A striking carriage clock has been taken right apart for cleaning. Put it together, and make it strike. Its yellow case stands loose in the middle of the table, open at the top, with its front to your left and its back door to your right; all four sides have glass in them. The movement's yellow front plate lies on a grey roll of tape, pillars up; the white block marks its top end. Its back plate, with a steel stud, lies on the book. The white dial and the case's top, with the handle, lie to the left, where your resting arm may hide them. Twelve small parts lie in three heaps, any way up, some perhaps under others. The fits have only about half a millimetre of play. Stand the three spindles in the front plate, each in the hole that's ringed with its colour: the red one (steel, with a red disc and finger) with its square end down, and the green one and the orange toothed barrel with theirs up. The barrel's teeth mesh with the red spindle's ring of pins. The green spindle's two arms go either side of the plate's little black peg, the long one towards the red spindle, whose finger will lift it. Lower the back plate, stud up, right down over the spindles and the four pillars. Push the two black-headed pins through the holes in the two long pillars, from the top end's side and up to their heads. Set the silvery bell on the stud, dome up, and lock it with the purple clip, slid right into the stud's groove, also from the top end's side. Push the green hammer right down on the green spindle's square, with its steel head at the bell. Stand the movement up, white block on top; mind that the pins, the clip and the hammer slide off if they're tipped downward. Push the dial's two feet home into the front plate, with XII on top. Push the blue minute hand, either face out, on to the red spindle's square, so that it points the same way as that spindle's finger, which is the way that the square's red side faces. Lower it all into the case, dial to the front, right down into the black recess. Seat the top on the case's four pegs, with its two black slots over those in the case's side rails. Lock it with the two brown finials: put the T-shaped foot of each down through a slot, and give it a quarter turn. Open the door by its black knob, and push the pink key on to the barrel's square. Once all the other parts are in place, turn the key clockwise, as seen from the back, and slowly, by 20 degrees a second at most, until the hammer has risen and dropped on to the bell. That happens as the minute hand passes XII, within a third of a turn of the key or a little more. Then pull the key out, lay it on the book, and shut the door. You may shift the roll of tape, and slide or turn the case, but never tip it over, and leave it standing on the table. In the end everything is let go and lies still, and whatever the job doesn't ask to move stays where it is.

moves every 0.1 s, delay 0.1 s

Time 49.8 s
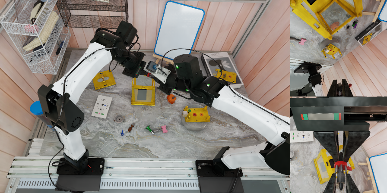C557 R513637364438549560543457579010 L508641369562578509543456579007

R501502500500501499491
R501502500500501499491
R501502500500501499491
R502502501
R502502501
R501502500
R501502500
R501502500
R502502500
R501502500
R501502500
R501502500
R501502500
R501502500
R501502500
R501502500
R501502500 L500500500500500500514
R501502500 L500500500500500500514
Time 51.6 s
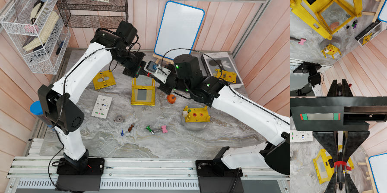C557 R513637364438549561543456579010 L508641369562578509543456579008

L500500500500500500512
R498497499
R497495499
R497495499
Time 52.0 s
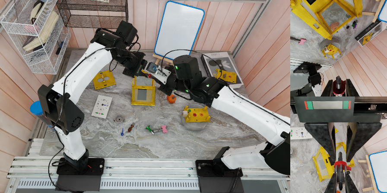C557 R514639364440551561543456579010 L508641369562578509543456579019

R498495500 L495496500
R498495500 L491492501
R498495500 L484483499
R498495500 L478473498
R498495500 L480473496
R498495500 L484478493
